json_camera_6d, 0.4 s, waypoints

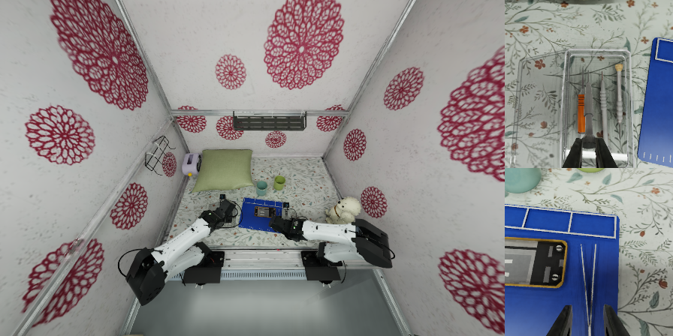R 180 296 832, 3 -2 100, 100 2 -3, 28. L -163 266 817, -6 15 99, 100 -2 6, 14. Camera 887, 1 -66 -75
{"right": {"position": [0.180, 0.296, 0.832], "rotation": [0.018, -1.000, -0.019, 0.999, 0.019, -0.028], "gripper": 0.028}, "left": {"position": [-0.163, 0.266, 0.817], "rotation": [-0.024, -0.989, 0.147, 0.998, -0.015, 0.062], "gripper": 0.014}}

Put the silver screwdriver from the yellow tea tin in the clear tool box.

{"right": {"position": [0.180, 0.296, 0.832], "rotation": [0.020, -1.000, -0.020, 0.999, 0.020, -0.027], "gripper": 0.029}, "left": {"position": [-0.158, 0.304, 0.830], "rotation": [-0.029, -0.990, 0.139, 0.999, -0.023, 0.046], "gripper": 0.012}}
